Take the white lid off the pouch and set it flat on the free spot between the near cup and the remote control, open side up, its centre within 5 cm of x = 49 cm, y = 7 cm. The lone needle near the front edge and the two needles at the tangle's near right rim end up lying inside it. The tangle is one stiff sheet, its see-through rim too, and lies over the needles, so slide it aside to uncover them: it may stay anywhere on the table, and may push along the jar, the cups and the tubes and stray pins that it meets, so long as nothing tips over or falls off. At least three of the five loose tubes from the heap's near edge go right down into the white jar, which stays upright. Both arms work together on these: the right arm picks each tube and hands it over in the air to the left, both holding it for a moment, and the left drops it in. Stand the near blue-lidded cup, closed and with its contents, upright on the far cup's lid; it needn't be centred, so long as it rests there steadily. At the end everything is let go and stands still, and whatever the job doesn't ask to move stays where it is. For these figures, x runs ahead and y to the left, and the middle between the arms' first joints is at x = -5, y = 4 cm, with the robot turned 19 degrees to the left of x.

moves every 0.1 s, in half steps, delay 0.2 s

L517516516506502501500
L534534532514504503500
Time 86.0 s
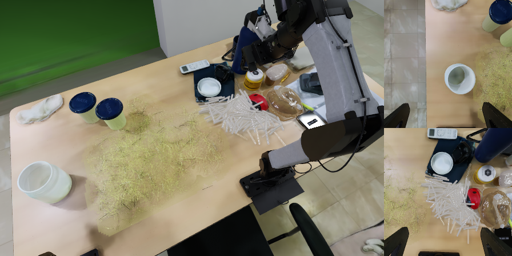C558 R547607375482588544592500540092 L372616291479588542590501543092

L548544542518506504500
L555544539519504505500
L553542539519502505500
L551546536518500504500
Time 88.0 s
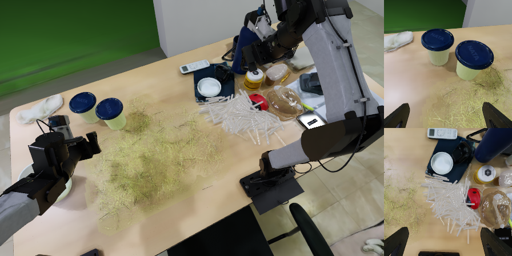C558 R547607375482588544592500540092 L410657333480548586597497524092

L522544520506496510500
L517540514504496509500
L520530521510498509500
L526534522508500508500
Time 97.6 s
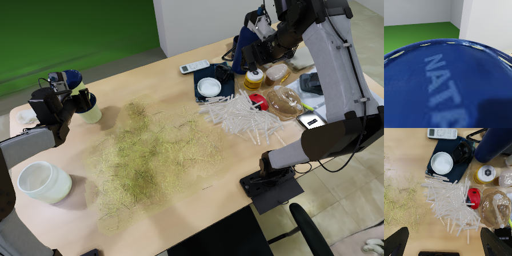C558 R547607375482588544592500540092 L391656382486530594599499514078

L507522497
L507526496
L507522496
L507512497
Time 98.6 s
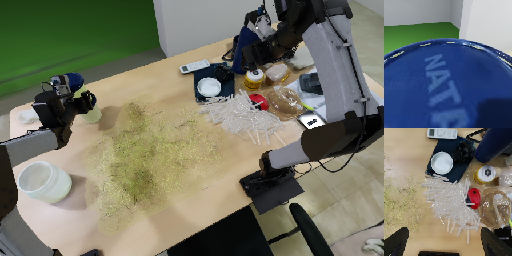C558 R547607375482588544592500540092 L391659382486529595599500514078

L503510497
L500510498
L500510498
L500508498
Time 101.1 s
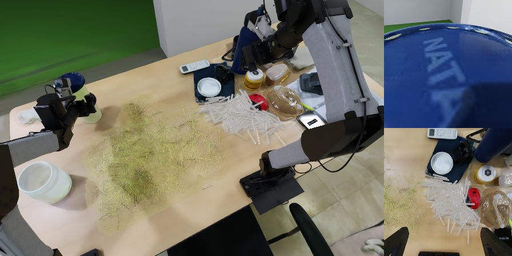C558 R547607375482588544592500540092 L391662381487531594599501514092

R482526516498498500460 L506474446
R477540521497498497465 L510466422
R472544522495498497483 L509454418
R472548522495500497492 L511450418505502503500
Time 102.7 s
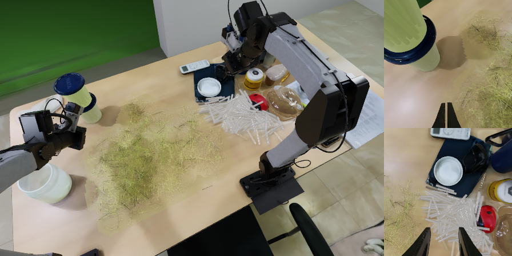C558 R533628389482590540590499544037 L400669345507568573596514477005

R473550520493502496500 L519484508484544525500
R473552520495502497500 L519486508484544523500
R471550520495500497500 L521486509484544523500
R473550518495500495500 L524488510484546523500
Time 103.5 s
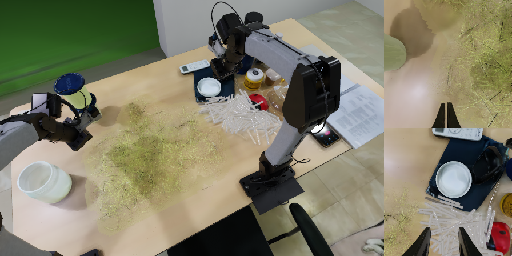C558 R523642398483591536589498546037 L403671338516591537574514434005

R469548519 L515500508482544525500
R470548522497500495500 L515506508482542525500
R470544524 L515512508482542525500
R469540526499500498500 L513524507482540523500
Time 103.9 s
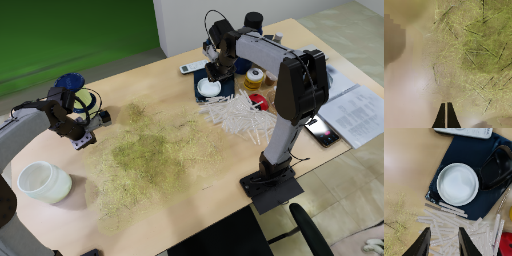C558 R519650401483593534588499547037 L405673336512598517558507419005

R467536529499500498500 L511532507483538521500
R464534533 L506540510490528516500
R461530534502500499500 L501542513497520512500
R464530533 L499542514503512507500
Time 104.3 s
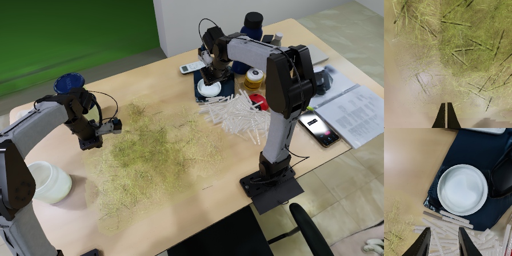C558 R515658404485594531588498548037 L407679335504600501542499409005

R463530535502500499500 L500550508503508503500
R463532535500500500500 L502538499500508502500
R463532535 L501522494498506501500
R472520524 L503520495498506501500
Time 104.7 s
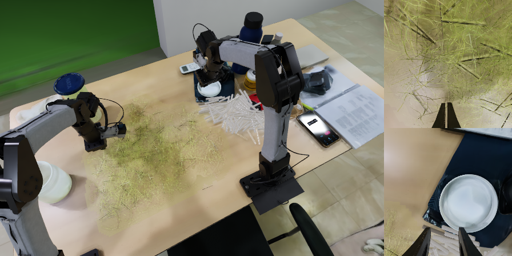C558 R511664408486594530587498549037 L406686337501600502538502407004

R478506515 L503520495496506501500
R483496510 L480520489496506501500
R483494510 L460520487498506501500
R486494509 L453520483496506501500
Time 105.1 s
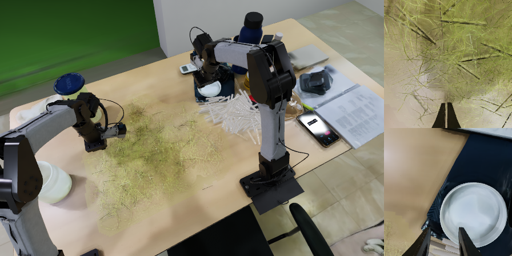C558 R509669411486595528587498549037 L406686337501600503537502407004

R486494509 L453520483496504501500
R488496507 L445520481493502504500
R495500505 L441520478492502508500
R499502504 L439520478494500509500
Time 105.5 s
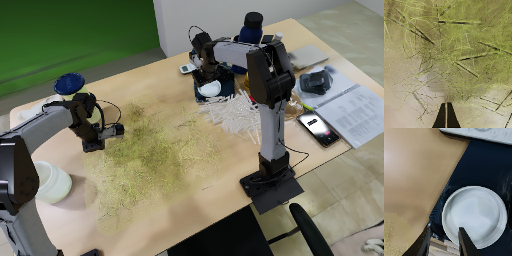C558 R507668411485594530587498549037 L405686337505600504535502406004

L440520476493500511500
L442520476491500510500
L444520477491500510500
L444520477491500510500
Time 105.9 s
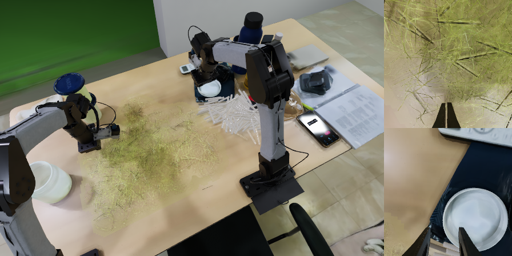C558 R507668412486594530587498549037 L401686337506600505534503406004

L444520477491498510500
L450520478491498510500
L456520477491498512500
L460520478491498512500
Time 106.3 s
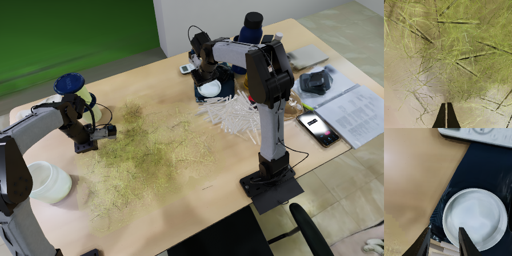C558 R507668412486594530587498549037 L399686337507600505534503406004

L462520479491500512500
L462520479491500510500
L462520479491500510500
L464520479491498510500
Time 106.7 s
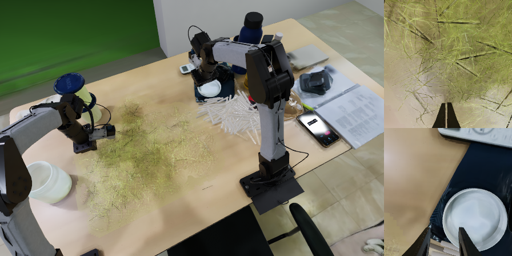C558 R507668412486594530587498549037 L398686337507600505534503406004

L464520479491498510500
L464520479491498510500
L464520479491498510500
R499524498 L440520474491498510500
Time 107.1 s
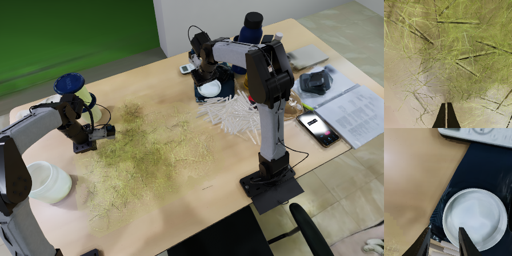C558 R507668412486594530587498549037 L398686337507600505534503406004

R497550495 L417520470491498510500
R501568486 L399520466491498512500
R511582472489500493500 L393520465491500512500
R511562472489500493500 L396520463491502512500
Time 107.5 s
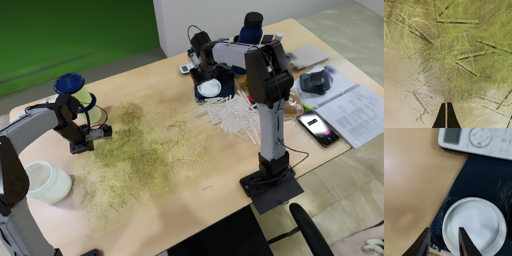C558 R505669415483592535587498549037 L393686336507600505535503406004

R508538475491500494500 L396520462491502512500
R505520479493500494500 L398520462491502512500
R505518481495500497500 L404520463489502512500
R505518481495500497500 L415520466489502512500
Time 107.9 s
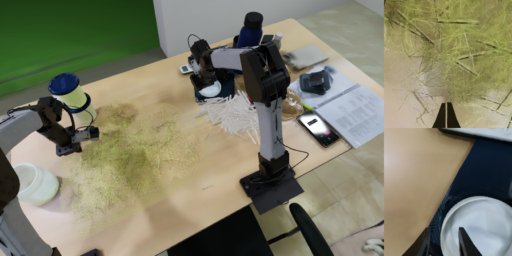C558 R506676414485593532587498549037 L384686334507600506535503406004

R506518481495500497500 L433520470489502512500
R506514485 L440520476489500512500
R503510488 L442520476489500512500
R503504495 L441520478491500512500
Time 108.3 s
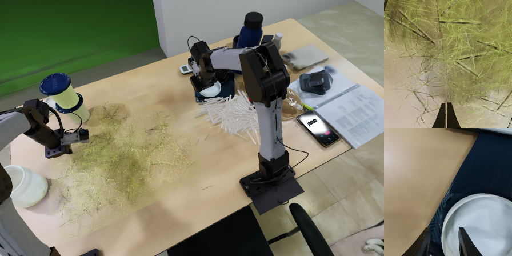C558 R506677412485594531587497549037 L375686332507600507534504406004

L440520476489500512500
L442520476489498512500
L441520478489498512500
L441520478489498512500
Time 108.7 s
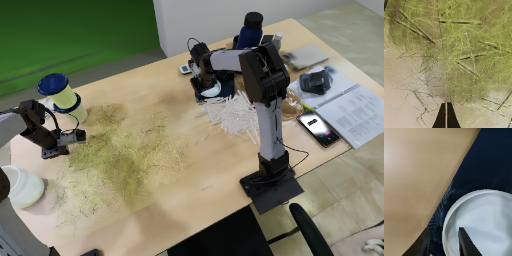C558 R506678411486594530587497549037 L372686332507600507534504406004

L445520479489498512500
L452520479489498512500
L457520480489498512500
L459520480489498512500
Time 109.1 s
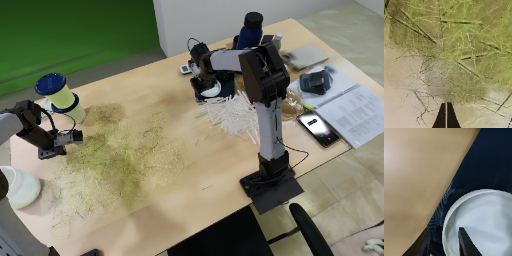C558 R506678411486594530587497549037 L370686331507600507534504406004

L459520480489498512500
R500498500500500500463 L459520480489498510500
R500498500500500500463 L459520480489498510500
R500498502500500500488 L459520480489498512500
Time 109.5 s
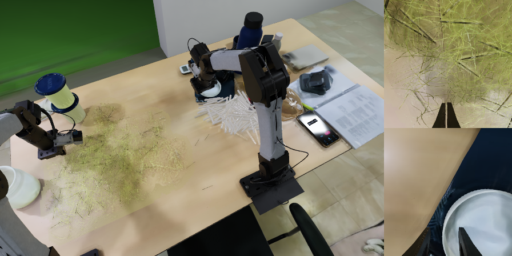C558 R506678411486594530587497549024 L369686331507600507534504406004

L459520480489498510500
L459520480489498510500
L459520480489498510500
L459520480489498510500
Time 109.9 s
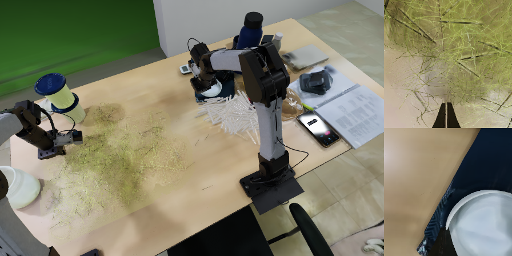C558 R506678411486594530587497549002 L369686331507600507533504406004

L459520480489498510500
L459520480489498512500
L461520481489498512500
L459520480489498510500
L461520481489498510500
L461520481489498510500
L461520481489498510500
L461520481489498510500
L461520481489498510500
L461520481489498510500
L461520481489498510500
L461520481489498510500
L461520481489498510500
L461520481489498510500
R498472500 L467492484489496510500
R499442498 L474464488489496510500
R470436497503496503499 L479438493493496511500
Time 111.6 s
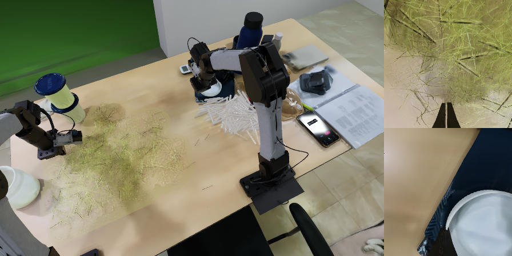C558 R506678412486594530587497549002 L369686331507600507533504406004

R444438495507492504499 L487416511502498511500
R419456485507488504499 L497404514508488508540
R410478479505488503499 L505394513517478506540
R415502478501490502499 L511396505522464503522
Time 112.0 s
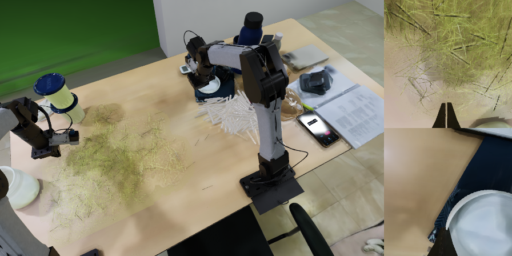C558 R502671410486595528586497552002 L368680327504600497534495406014

R421520476498490500499 L516394502526456502500
R424524474497492497499 L520408492527450500500
R420520475499490498499 L525428479524446495500
R417514477500490500499 L527442473520446492500
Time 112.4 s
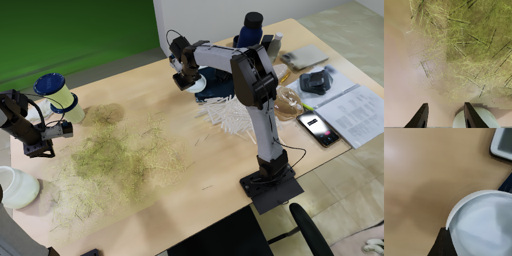C558 R487669407482594529581497558002 L369669325502600503550502413046

R417514477500490500499 L524446477522444493500
R419516477500492500499 L523444479524444493500
R419518477500492500499 L521444478525444491500
R421520478499492498499 L521444478525444491500
